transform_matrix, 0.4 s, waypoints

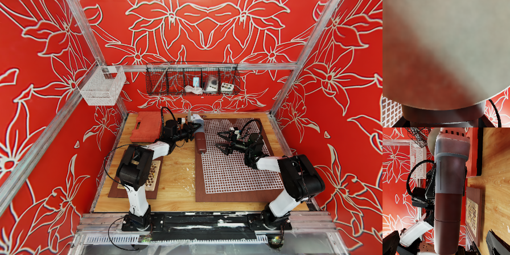R 349 -77 196, 35 93 -2, -2 -1 -100, 94. L 438 27 183, 48 -86 -17, 4 -17 98, 58. Camera -136 63 872, 65 1 -76, 0 -100 -1
right matrix: 0.935 -0.024 0.354 0.349 -0.355 -0.009 0.935 -0.077 -0.019 -1.000 -0.017 0.196; gripper: 0.094
left matrix: 0.877 0.044 0.479 0.438 0.480 -0.167 -0.861 0.027 0.042 0.985 -0.168 0.183; gripper: 0.058

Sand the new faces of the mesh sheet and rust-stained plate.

right matrix: 0.935 -0.023 0.354 0.349 -0.355 -0.008 0.935 -0.077 -0.018 -1.000 -0.016 0.195
left matrix: 0.865 -0.054 0.499 0.437 0.499 -0.003 -0.866 0.012 0.048 0.999 0.025 0.211; gripper: 0.018
